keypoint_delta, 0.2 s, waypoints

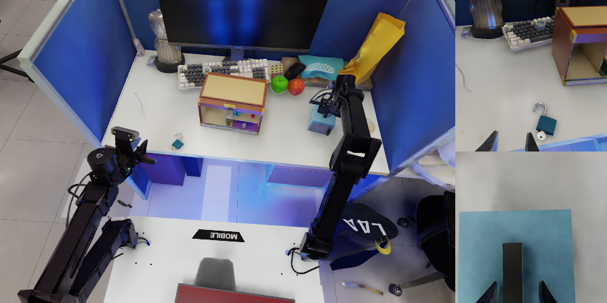R 433 812 643, 15 86 48, 95 1 -31, 26. L -271 709 424, 26 33 91, 96 -2 -27, 22. Camera 908, 2 88 48, 100 -2 0

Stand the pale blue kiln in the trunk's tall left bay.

R500502502506498499493498503 L500499500496503500504503498
